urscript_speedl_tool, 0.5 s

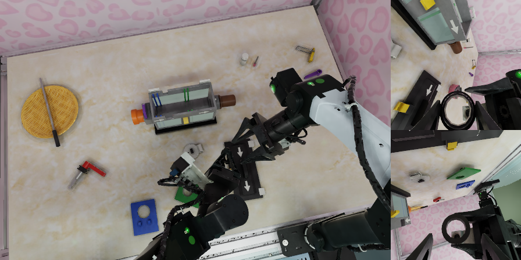R 116 618 124, -72 57 -39, 27 -28 -92, 59. L 74 624 106, 26 42 87, 33 -89 33, 41. Camera 767, 0 96 28, 100 0 0

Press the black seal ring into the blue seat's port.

speedl(in_tool([0.001, -0.003, 0.030, 0.00, 0.00, 0.00]), a=5) # right
rq_move(94) # right
speedl(in_tool([0.000, 0.000, 0.000, 0.00, 0.00, 0.00]), a=5) # left
rq_move(173) # left
